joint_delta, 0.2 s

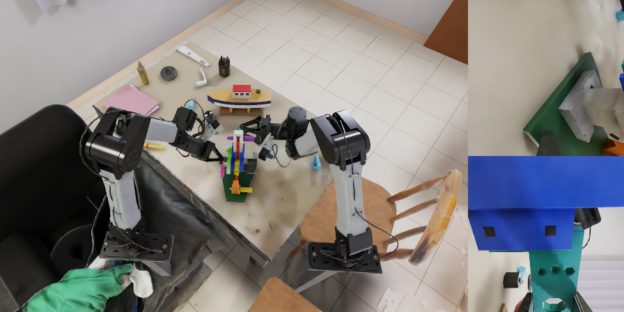R joints 21 132 61 70 -67 -91, 386 3 103, 3 100 -1, 1 1 100, 32. L joints -17 111 56 -14 47 4, 316 81 24, 0 -77 -64, -50 -56 66, 0. Camera -189 0 857, 53 3 -85, 5 -100 -1

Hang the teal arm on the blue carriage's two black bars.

R500510501501497496468 L498509497495484497500
